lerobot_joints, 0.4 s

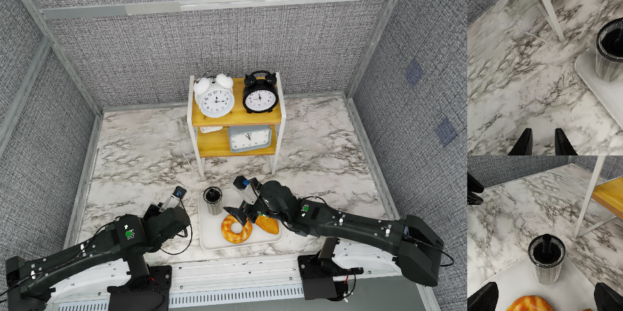R joints 57 58 30 3 0 0, 185 -12 185, 48 76 -44, 84 -54 0, 84. L joints -67 45 41 -59 -40 -21, 167 186 176, 73 -6 -68, -42 -82 -38, 21. Camera -182 -6 997, 54 -2 -84, -6 -100 -2
{"right_j1.pos": 57.5, "right_j2.pos": 58.5, "right_j3.pos": 30.0, "right_j4.pos": 2.8, "right_j5.pos": -0.2, "right_j6.pos": 0.2, "right_grip.pos": 91, "left_j1.pos": -66.8, "left_j2.pos": 45.5, "left_j3.pos": 40.5, "left_j4.pos": -58.8, "left_j5.pos": -40.2, "left_j6.pos": -21.2, "left_grip.pos": 23}

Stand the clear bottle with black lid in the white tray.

{"done": true}
